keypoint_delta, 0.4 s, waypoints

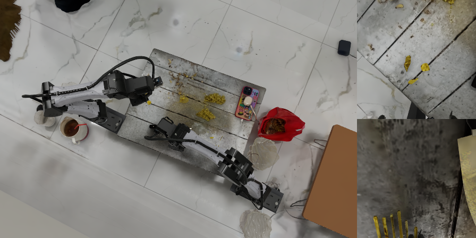R 6 1404 154, -2 100 1, 37 -1 93, 2. L -146 1241 337, 25 95 19, 38 9 -92, 50. Camera 1428, 0 98 18, 100 0 0

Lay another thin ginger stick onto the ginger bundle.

R499507501499500486508500509 L500500500502500496498500504
